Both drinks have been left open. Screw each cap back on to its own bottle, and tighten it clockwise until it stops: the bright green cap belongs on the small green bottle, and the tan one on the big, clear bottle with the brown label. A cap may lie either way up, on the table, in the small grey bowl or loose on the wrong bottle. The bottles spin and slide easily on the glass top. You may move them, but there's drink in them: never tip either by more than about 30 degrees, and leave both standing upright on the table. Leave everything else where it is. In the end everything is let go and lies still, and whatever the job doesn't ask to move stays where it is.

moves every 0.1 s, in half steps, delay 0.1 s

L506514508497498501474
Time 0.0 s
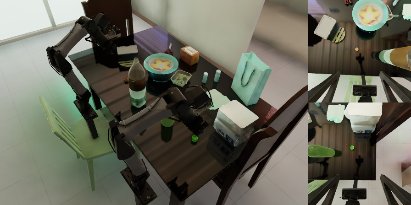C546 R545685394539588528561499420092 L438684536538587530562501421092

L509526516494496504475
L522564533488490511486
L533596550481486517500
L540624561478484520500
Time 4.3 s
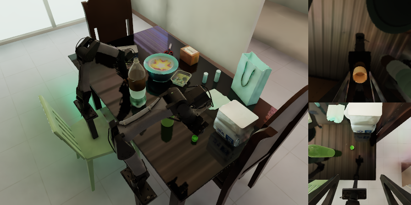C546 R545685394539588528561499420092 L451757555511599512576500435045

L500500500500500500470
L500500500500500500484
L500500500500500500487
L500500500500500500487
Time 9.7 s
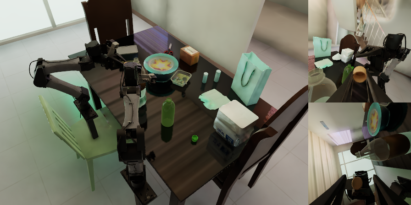C546 R476669473500523597482596477060 L466666477587488453451473417028

hold
hold
hold
hold
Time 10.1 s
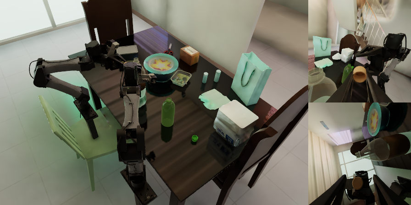C546 R476669473500523597482596477060 L466666477587489453451472417028

R490496503
R485492507498502499500
R471490515
R464496519
R468504518498504499486
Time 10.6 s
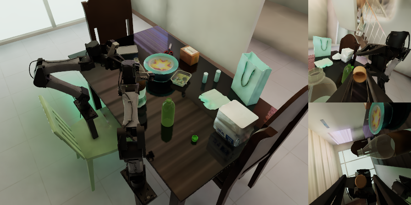C546 R472666475498522598483596478060 L466666477587489453451472417028

R478508515496506499486
R490508509498506499492
R496502505498506499500
R502502501500506500500
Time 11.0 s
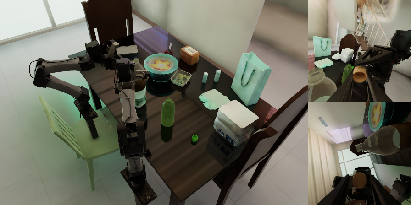C546 R468667478498523597483596477047 L466666477587489453451472417028

hold
hold
R502504501
hold
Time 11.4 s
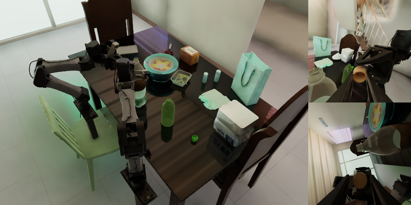C546 R468666478498523597483596477047 L466666477587489453451472417028

hold
R501504503
hold
hold
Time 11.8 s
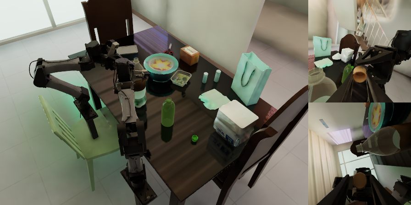C546 R468667478500523597483596477047 L466666477587489453451472417028

hold
R497498501500500500468
R497498501500500500468
R498498499500500500483
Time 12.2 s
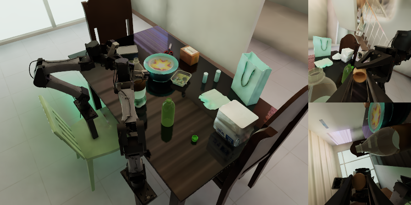C546 R468667478500523597483596477030 L466666477587489453451472417028

R498498499500500500487
R497500501500500500487
R498500499500500500487
R500498500
R499500502
R498500499
R500500500
R500498500 L502500501501500498527
R500500500 L500500500501500498527
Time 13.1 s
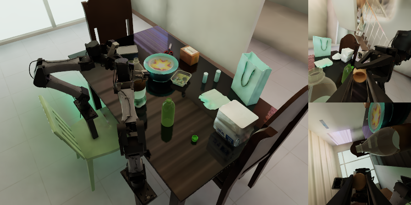C546 R468667478501523597483596477029 L466666477587489452451472417035

L500500500501500498520
hold
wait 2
R514506484496492492490 L485500505500502500500
R525514471493486485490 L469500510500506500500
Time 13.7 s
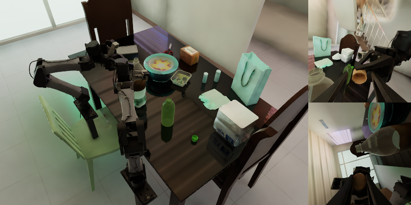C546 R467667478500523597483596477029 L465666477587489452451473417055

R536518439484466448490 L447500541506492494537
R543522409479448414490 L434506566513480488537
R529520394479430391490 L453528592528474487520
R508522393480418383490 L481544603540474489500
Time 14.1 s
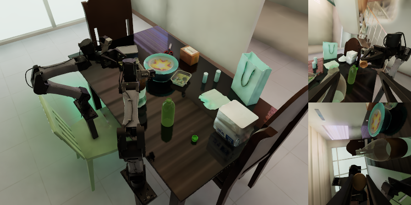C546 R475667472496529596507596472029 L457663486591485461459481411091

R492522397484408384490 L496560596543506505500
R486514395489404386490 L498574590540532520500
R484508388499400394490 L512562555528538523500
R482502383506396398490 L525528513521534514500
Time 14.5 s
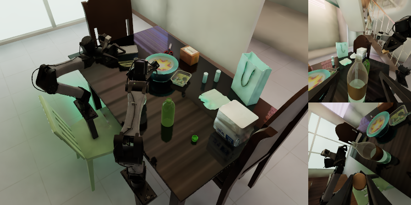C546 R479668460480543588563574478029 L457671506593494465464493407091

R480500381514394407490 L527506471516524503500
R479498380519394416490 L526506467506516502500
R476500381524398426490 L521520484495508507500
R473502384530400434490 L514520496491502507500
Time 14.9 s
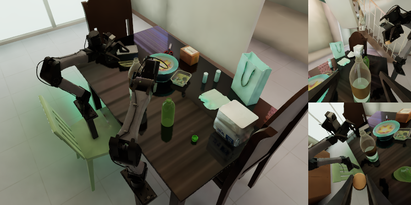C546 R482665446466551579592537515029 L460670504588499452453504412091

R474502400529414449490 L511518504491498507500
R476502413526426462490 L509516505491498507500
R478502437518446479490 L509516505491498507500
R482504454512462491490 L509516505491498507500
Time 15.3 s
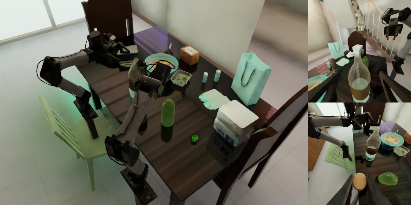C546 R484663433455553572586504552029 L461671504587499451452504413091

R478504467506474500490 L509516505491498507500
R479502476502482505490 L507512505494498506500
R479500482501486509490 L505508504496498505500
R480498484500490511490 L501504503
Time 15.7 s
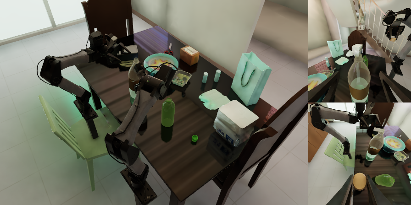C546 R484664430452553570582498558029 L462673504588500452452499412091

R481498487500492511490
R483498488498492512490 L500494500
R485500488499494510490 L500492500
R491500490497496508490 L500494500
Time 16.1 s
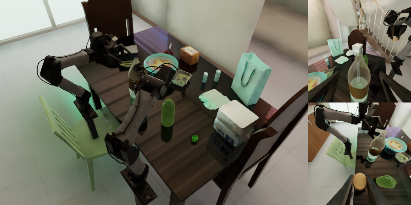C546 R482663429448552568580500560029 L462673504588501452452498412091

R493500495
R497502497
hold
hold
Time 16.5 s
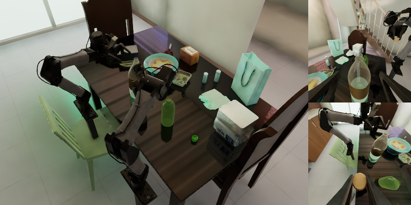C546 R481663428446551567579502561029 L462673504588501452452499412091

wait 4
L511494498500498500500
L525490496500496500500
L542486489
L552488484500494500500
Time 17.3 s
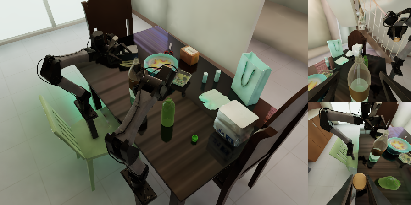C546 R481663428446551567579502561029 L465671503587500451451500413091

L555494483498494499500
L554496485498492499500
L549498488500492500460
L547492487501492498460
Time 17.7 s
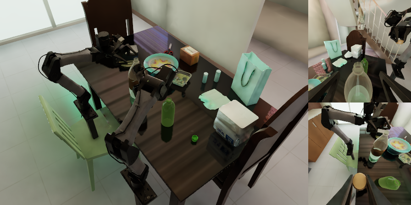C546 R481663428446551567579502561029 L472671498587501450450498413082

L535492491501494496477
L525496494
L515496501
L508492501
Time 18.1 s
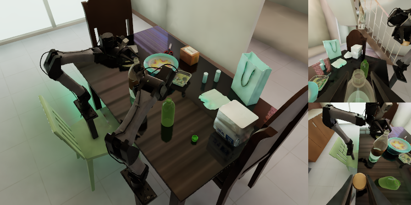C546 R481663428446551567579502561029 L477672496587501451451497413051

L504490501
L504490501
L502490501
L503490499
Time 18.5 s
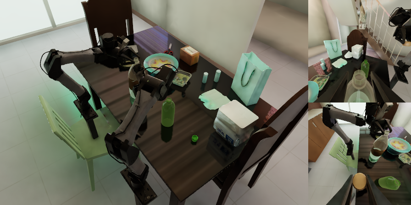C546 R481663428446551567579502561029 L478672496588501452452497412051

L503490499
L503490499
L502494501501502498460
L500496500501502498460
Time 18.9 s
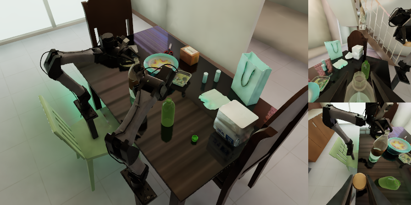C546 R481663428446551567579502561029 L478671496588500453453499412042

L500498500500502500477
L498498499500502500485
L498498499500502500485
L498498499500502500485
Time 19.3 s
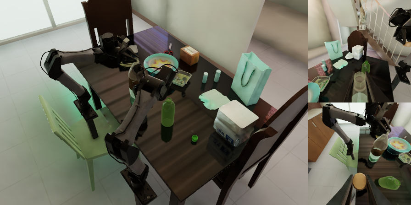C546 R481663428446551567579502561029 L479671496588500453453499412025

L498492499
L500486500499500502490
L498468499
L496450499
L494440498
L492430497505500491490
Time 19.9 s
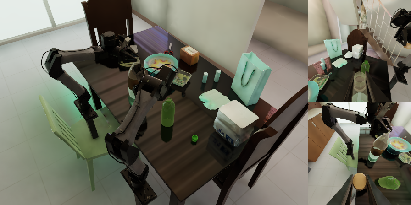C546 R481664428446551567579502561029 L480670497588503453453494412025

L491438495508500488490
L489448494509500486490
L489458494508500488490
L489462494508500488490
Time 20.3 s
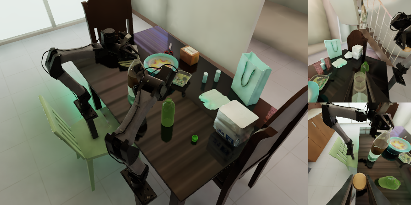C546 R481664428446551567579502561029 L480666497588504453453493412025

L491460495509500486490
L491458495510500484490
L491458495510500484490
L491464495509500486490
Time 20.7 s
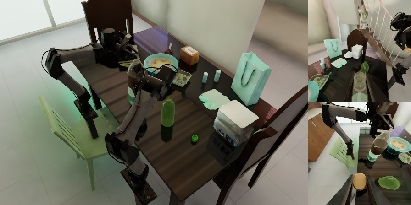C546 R481664428446551567579502561029 L480666497588504453453493412025

L491470497508500488490
L491476497506500489490
L492482497505500491490
L495488496504502495490
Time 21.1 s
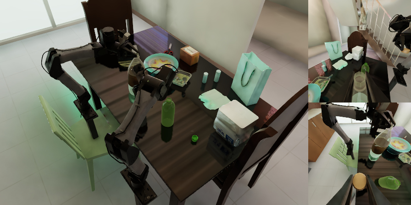C546 R481664428446551567579502561029 L479663496588502453453497412025

L497496497
hold
hold
hold
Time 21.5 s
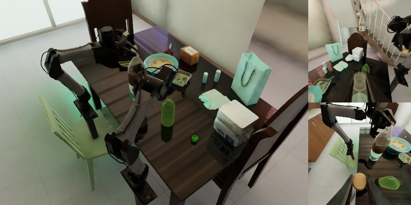C546 R481664428446551567579502561029 L479661496588500452452499412025

hold
hold
hold
hold
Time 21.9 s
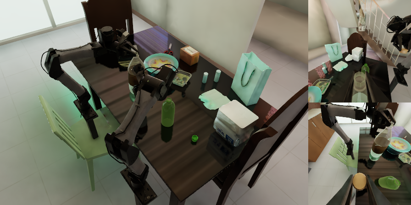C546 R481664428446551567579502561029 L479661496588500452452499412025

L502502482500506500490
L504502463500514500490
L507500431500526500490
L511500402499538502490
L512500388499542502490
L516504389499544502490
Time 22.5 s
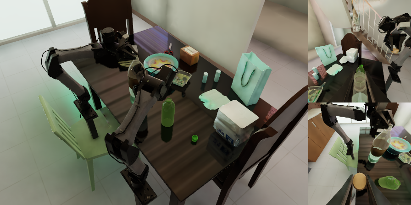C546 R481664428446551567579502561029 L479660484580500441441501420025

L523514393498540506490
L526518395498540506490
L524516396499536504490
L521512397500536500490
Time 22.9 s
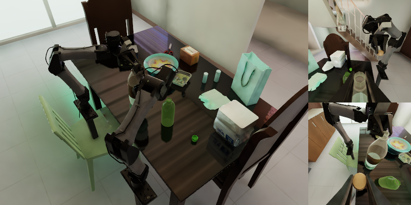C546 R481664428446551567579502561029 L481660466564501423423499436025

L520512407498532499490
L520514418499528497490
L519524439498520499490
L516532455500514500490
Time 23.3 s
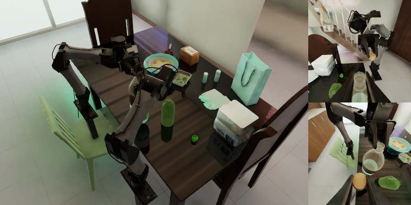C546 R481664428446551567579502561029 L483662450548500412412500452025

L512538472500508500490
L512546485
L512556491
L513570494499500508490
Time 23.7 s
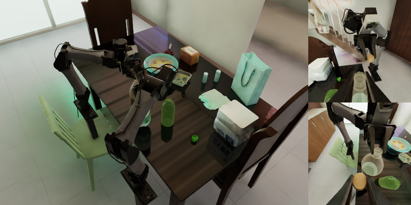C546 R481664428446551567579502561029 L483662447545499411411503455025

L513574494498500512490
L513568494498500512490
L511554493498500512490
L511544493499500510490
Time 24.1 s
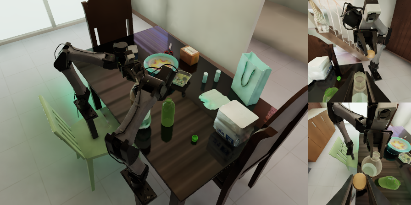C546 R481664428446551567579502561029 L483667447545499411411503455025

L510540495499500510490
L510542495499500510490
L510542495498500512540
L510542495498500512540
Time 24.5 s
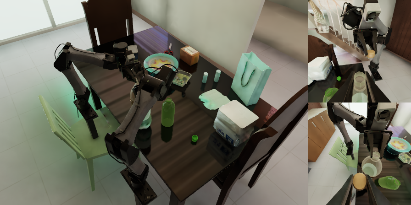C546 R481664428446551567579502561029 L483666447545498411411505455030

L510546495498500516540
L512560496500500525529
L513560498499500527523
L511548500500500525509
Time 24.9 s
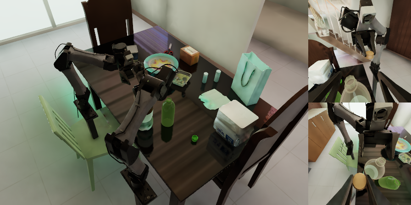C546 R481664428446551567579502561029 L483667446544496410411508456087

L506532502500500519500
L502518501500500513500
L500510500499500508500
L500520500
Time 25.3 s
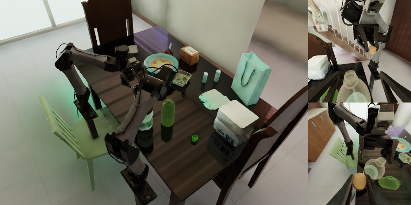C546 R481664428446551567579502561029 L484671446544499410410501456091

L500528500501500498500
L498550499
L500560500501500492500
L501550498501500490500
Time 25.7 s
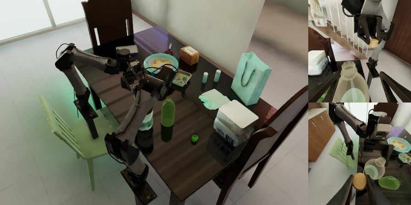C546 R481664428446551567579502561029 L484680446545501411411497455091

L501544498500500494500
L499530497
L497518497
L498508495
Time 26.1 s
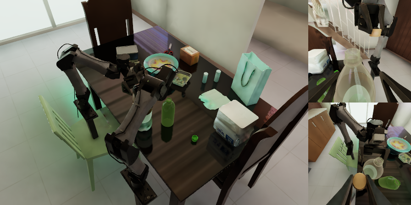C546 R481664428446551567579502561029 L484684447546501411411499454091

L498506495
L498506495
L498506495
L495506496500504500483
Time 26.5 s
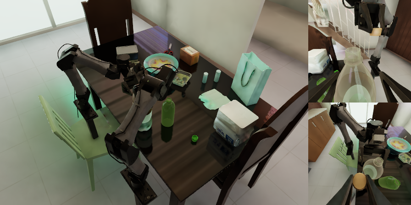C546 R481664428446551567579502561029 L484685447546500411411499454091

L495504496500502500483
L495504496499502502490
L497502497
hold
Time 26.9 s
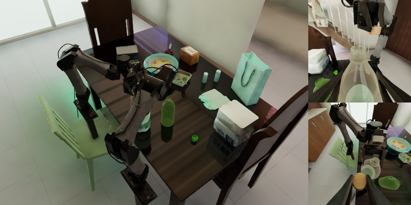C546 R481664428446551567579502561029 L484686446546500411411499454075

hold
R499496515499496502490 L500540500500502519500
R498494529496492505490 L500578500499502538500
R501478570497486503490 L494616500499502557500
